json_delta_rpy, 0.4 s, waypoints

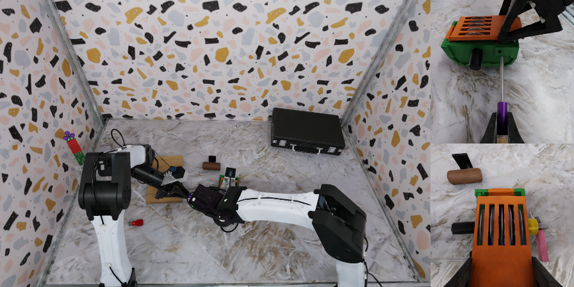R 293 18 86, 68 -13 -72, -19 -98 -1, 62. L 326 162 57, -17 -83 -53, -98 19 2, 11. Camera -136 88 848, 66 -4 -75, -2 -100 3

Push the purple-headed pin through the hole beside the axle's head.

{"right": {"position": {"x": 0.0, "y": 0.0, "z": 0.1}, "grip": 0.21}, "left": {"position": {"x": 2.7, "y": -2.2, "z": 5.2}, "rotation": {"roll": 0.0, "pitch": -1.5, "yaw": -0.5}, "grip": 0.00}}
